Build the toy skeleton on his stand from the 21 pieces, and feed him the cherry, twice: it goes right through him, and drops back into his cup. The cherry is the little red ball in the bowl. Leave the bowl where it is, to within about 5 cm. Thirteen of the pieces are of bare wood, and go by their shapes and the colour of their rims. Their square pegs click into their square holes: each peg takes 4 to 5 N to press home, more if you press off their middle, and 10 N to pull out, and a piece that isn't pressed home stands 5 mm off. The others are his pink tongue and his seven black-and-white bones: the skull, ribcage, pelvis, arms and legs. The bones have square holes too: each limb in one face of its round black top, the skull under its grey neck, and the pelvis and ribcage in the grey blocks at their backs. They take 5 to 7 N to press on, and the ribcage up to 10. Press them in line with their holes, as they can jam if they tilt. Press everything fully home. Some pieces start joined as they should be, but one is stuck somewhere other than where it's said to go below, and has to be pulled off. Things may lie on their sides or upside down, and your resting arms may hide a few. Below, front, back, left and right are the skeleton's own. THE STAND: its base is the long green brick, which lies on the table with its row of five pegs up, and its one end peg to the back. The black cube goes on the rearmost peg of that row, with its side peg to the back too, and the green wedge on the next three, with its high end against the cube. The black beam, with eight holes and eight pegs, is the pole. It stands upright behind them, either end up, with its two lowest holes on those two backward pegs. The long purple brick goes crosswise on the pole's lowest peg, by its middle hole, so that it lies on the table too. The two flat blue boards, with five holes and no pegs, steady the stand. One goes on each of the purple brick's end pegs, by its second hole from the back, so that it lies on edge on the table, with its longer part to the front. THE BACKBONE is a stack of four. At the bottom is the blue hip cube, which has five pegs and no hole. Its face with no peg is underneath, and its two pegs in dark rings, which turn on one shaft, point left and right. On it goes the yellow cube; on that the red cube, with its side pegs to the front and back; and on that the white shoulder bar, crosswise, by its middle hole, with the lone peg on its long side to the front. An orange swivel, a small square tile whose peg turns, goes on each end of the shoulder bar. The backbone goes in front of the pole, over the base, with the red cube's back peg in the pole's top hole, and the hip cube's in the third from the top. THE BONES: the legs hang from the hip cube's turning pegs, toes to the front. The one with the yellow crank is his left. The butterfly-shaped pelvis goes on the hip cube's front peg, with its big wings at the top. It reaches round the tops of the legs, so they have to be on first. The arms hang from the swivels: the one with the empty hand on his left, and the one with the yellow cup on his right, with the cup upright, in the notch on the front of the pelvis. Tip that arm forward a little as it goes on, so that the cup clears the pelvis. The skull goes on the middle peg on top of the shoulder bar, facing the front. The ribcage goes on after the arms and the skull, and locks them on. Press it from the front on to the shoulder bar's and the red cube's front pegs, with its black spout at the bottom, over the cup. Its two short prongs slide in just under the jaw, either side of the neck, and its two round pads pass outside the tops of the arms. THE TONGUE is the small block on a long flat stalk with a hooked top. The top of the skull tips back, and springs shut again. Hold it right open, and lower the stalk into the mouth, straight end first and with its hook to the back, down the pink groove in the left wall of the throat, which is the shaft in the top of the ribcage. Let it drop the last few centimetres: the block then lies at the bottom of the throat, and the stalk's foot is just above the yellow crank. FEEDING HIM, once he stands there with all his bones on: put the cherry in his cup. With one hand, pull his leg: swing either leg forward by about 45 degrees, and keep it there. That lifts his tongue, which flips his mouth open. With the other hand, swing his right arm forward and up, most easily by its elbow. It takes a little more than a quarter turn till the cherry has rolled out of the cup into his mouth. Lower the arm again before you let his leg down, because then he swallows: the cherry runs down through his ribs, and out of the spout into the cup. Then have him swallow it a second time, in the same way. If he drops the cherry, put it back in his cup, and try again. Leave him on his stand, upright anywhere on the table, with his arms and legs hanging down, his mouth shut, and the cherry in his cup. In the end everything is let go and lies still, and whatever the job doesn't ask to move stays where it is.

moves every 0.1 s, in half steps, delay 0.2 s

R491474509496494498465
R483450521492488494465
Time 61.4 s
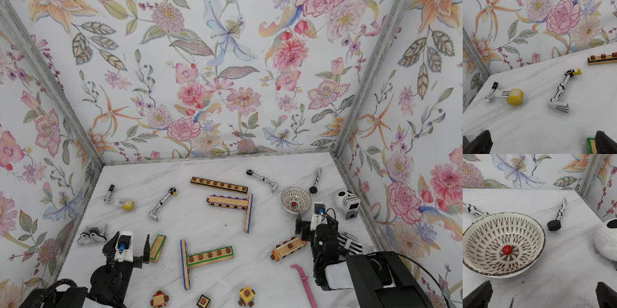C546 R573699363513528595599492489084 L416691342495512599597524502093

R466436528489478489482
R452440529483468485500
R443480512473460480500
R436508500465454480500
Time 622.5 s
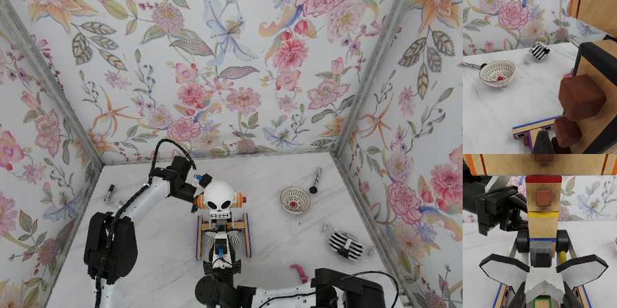C546 R492675332496505600600503504028 L493674358594529482481500402000

L500508502
L500508502
R500500498500500500514 L497504524500500500500
R500500498500500500507 L493500546500498502500
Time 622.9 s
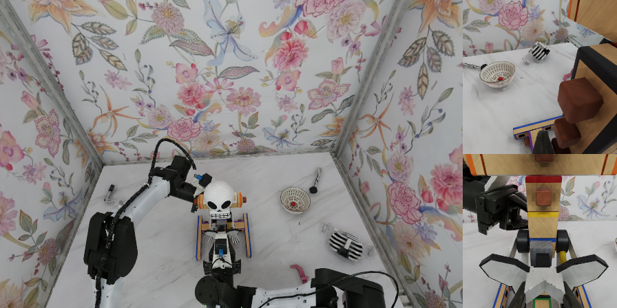C546 R492675332496505600600502504028 L493673358594530482481500402000

R500500500500500500506 L472512560505494510540
R500498504 L448534561505488520540
R501496508502500506500 L435546554504486524540
R501494490501500508500 L427554548506484528517
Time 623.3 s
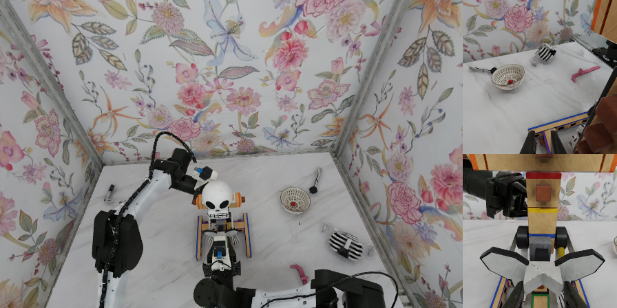C546 R492675331496505600600499504035 L492671367594532486483506402039

R502492472501500508500 L425558543508486533508
R502492462500500508500 L430558538508486531500
R506488464500502508500 L426554537510488533500
R512482473501504510500 L420558535508488533500
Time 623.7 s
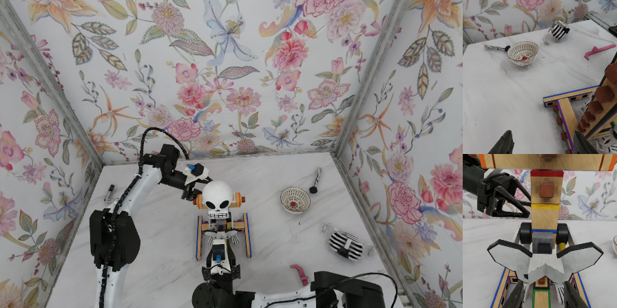C546 R491676326495505600600498506035 L480675374589545496490511401055

R509476479501504512500 L422554533508488533500
R507476488501504512500 L416556531508488535500
R504476500501504514500 L412558529506488534500
R504476506501504514500 L412554527506490534500
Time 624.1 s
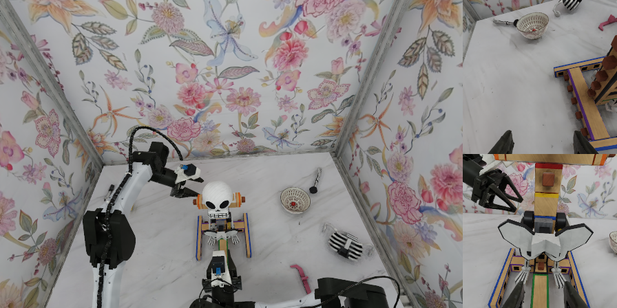C546 R492677321494506600600497506035 L468680379582558504494517402055

R501476508501504514500 L408552526506490534500
R501476508501504514500 L406552522506490536500
R500476508501504514500 L405554518504490536500
R500476508501502514500 L401552516502490536500
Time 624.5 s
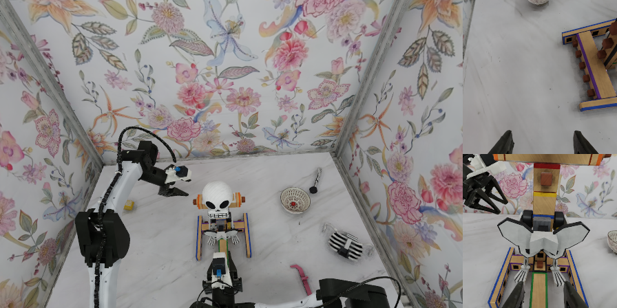C546 R493677321495506600600496505035 L455684383571569512496522402055

R500474508501502514500 L399548512502492536500
R500476508501502514500 L397546510502492538500
R500476508501502514500 L427540507500494528500
R500476508501502514500 L428538504498494528500
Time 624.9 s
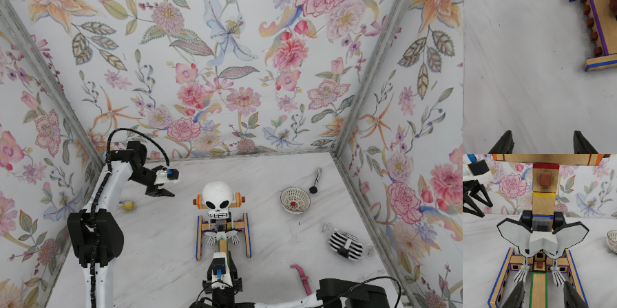C546 R493677321495506600600497505035 L440688386558580518496525403055

R500476508501502514500 L422538501498494530500
R500476508501502514500 L404538500498492532500
R500478508501502512500 L422532499496494526500
R498484506501502508500 L420532495496494526500
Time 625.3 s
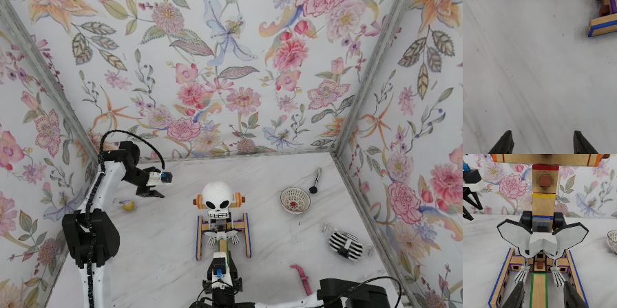C546 R493676321495505600600499505035 L430691386546586520495526404055

R498492504 L418532493496494528500
R498496504 L406534492496494532500
R500496504 L424530491494494526500
R500496504 L421530489494494528500
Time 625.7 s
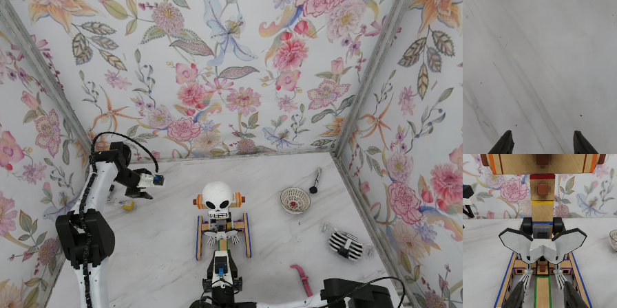C546 R492674321495505600600503505035 L418693386535591522494526404055

R500496504 L419532485492494528500
R500496504 L415532483492494530500
R500496504 L425532483492494526500
R500498504 L433532484493494524500
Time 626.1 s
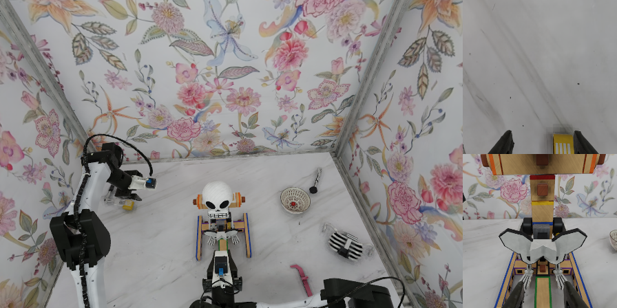C546 R492674321495505600600503505035 L405696385521595522493524403055

L443528486493496520500
L448522491495496518500
L450520491497496516500
L456522491497496514500
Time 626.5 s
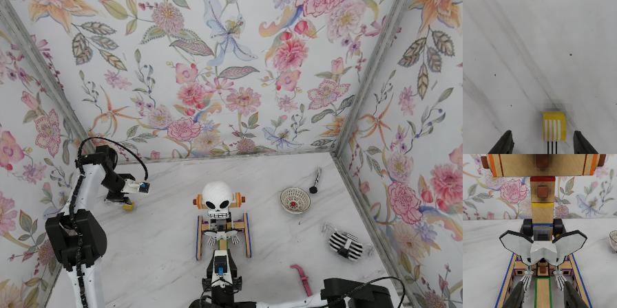C546 R492674321495504600600503505035 L399698383514597519492521403055

L464522492495496512500
L470518494497496512500
L474518496497496510500
L474522496498496508500
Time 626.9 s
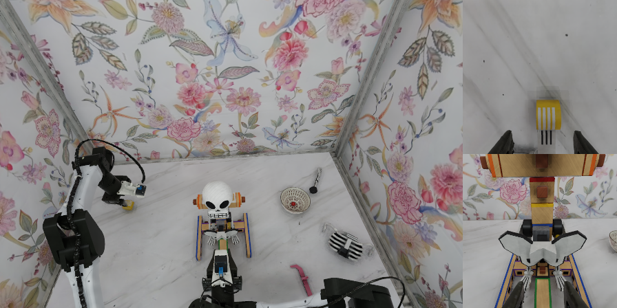C546 R492674321495504600600503504035 L394699382509598518491519402055

L474524496498496508500
L476524495498496506500
L480522495498496506500
L484516497498496504500
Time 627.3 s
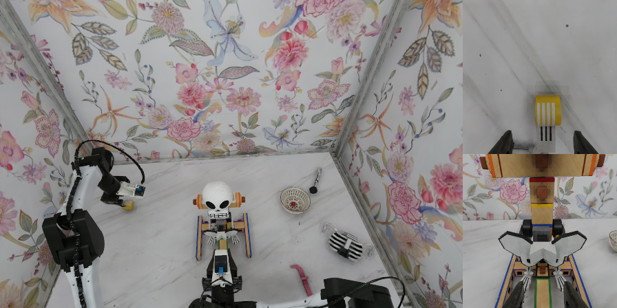C546 R492674321496504600600503504035 L393701382507598518491519402055

L486512497
L488510497
L488510497
L488512497
L488512497
L488512497
L488512497
L488512497
L490510497
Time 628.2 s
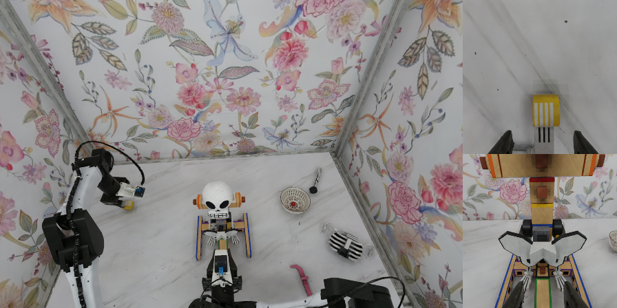C546 R492674321496504600600503504035 L392702382506598518491519402055

L492508498
L496504498
L498504498
L498504498
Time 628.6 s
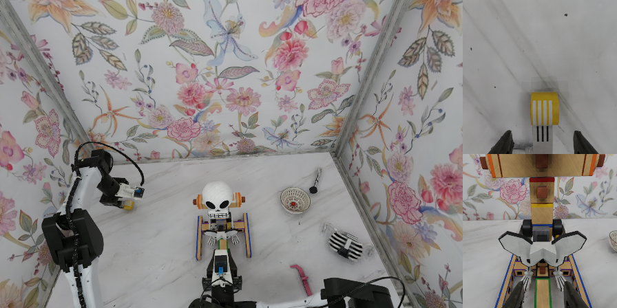C546 R492674321496504600600503504035 L391702382505598518491518402055

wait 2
L500520500
L500534502
L500536502
L500530508
L501526512
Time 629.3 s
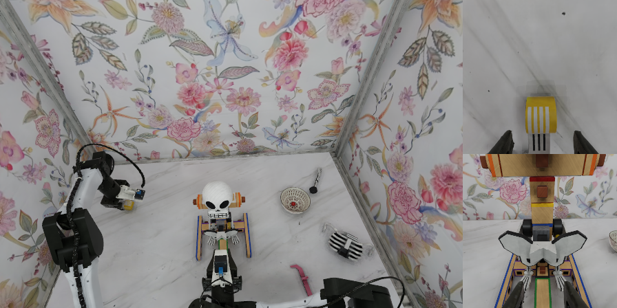C546 R492674321496504600600503504035 L391706381505599516491517402055

L501526510
L501528508
L504530504
L504532504
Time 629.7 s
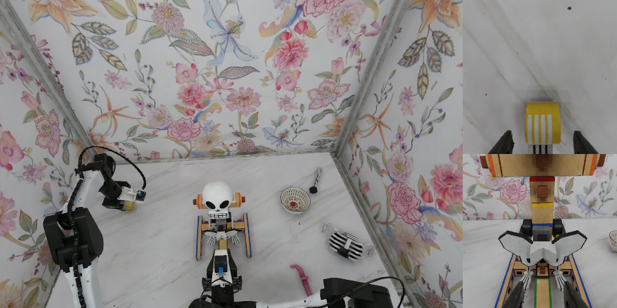C546 R492674321496504600600503504035 L391708383505598519491519402055

L506536502
L506534504
L506532502
L506528500
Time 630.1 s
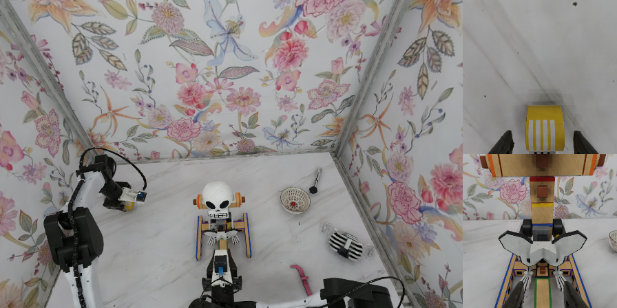C546 R492674321496504600600503504035 L390710383505598519491520402055

L506524498
L508522499
L508520499
L506520498
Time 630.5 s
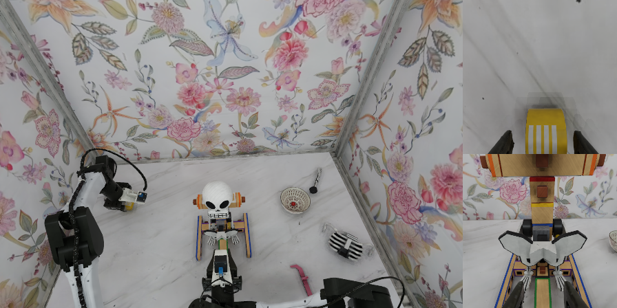C546 R492674321496504600600503504035 L390711384504598520491520402055

L506520498
L506520498
L508520499
L508520499
L506518498
L504512498
L504512498
L504512498
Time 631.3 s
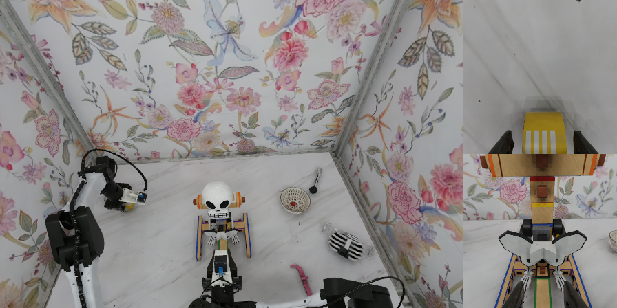C546 R492674321496504600600503504035 L390713383505598518492519402055

L504512498
L504512498
L504512498
L504510498
L504510498
L504510498
L502510498
L502510498
L502510498
L504510498
L504510498
L502508498
L502506498
L502506498
L502506498
L502506498
L502506498
L502506498
L500504498
hold
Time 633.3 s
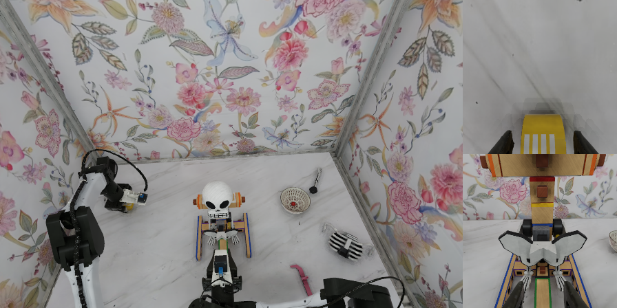C546 R492674321496504600600503504035 L390713383505598518493518402055

hold
L500500500500500500460
L500500500500500500460
L500500500500500500465
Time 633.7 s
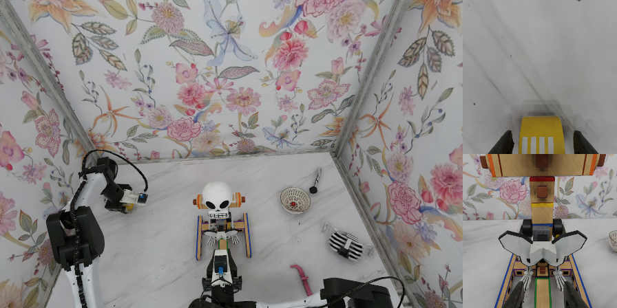C546 R492674321496504600600503504035 L390713383505598518493518402035

L500500500500500500472
L502500500500500500472
L500500500500500500472
hold
